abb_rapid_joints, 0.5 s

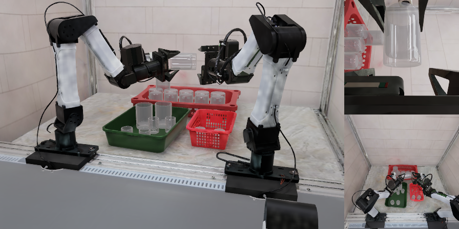R joints 30 79 35 44 -10 91, 356 -69 264, 77 64 0, 1 0 100, 93. L joints -37 91 34 66 4 -79, 353 23 266, 74 -66 16, 25 4 -97, 65. Camera -870 -264 489, 92 23 -33, 24 -97 0
T_ROB_R: MoveAbsJ [30.0,78.9,34.6,44.4,-10.4,90.9], vmax, fine, tool0;
T_ROB_R: g_MoveTo 92.5;
T_ROB_L: MoveAbsJ [-36.7,91.1,34.3,66.3,4.4,-79.2], vmax, fine, tool0;
T_ROB_L: g_MoveTo 65.5;

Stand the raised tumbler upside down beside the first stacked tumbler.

T_ROB_R: MoveAbsJ [36.5,83.9,39.3,45.5,-2.2,91.9], vmax, fine, tool0;
T_ROB_R: g_MoveTo 92.6;
T_ROB_L: g_MoveTo 54.6;
